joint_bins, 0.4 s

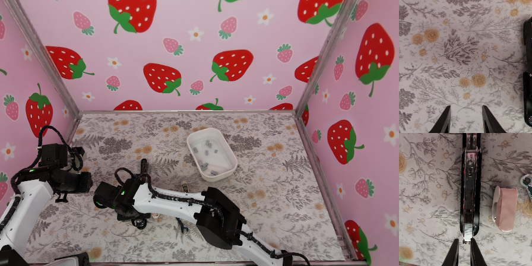R joints 72 133 118 -63 11 65, 190 159 79, 24 13 -96, 10 -99 -11, 15. L joints 10 69 53 -50 3 9, 270 343 142, 41 0 -91, 1 -100 0, 39. Camera -121 -59 885, 64 0 -77, -1 -100 0

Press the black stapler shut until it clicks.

125 124 139 128 119 120 0 108 143 142 117 116 99 133
